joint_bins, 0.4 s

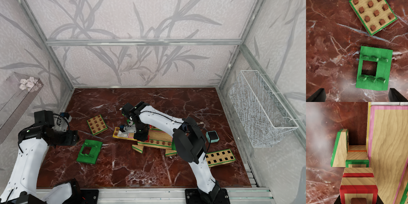R joints 49 121 103 -72 1 -33, 269 0 101, 1 -1 -100, 99 -14 2, 31. L joints 17 60 53 -59 7 16, 231 354 170, 42 0 -91, -1 -100 0, 78. Camera -130 -57 876, 64 0 -77, 0 -100 -1

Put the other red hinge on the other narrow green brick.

128 129 127 129 128 128 0 128 128 128 128 128 128 214
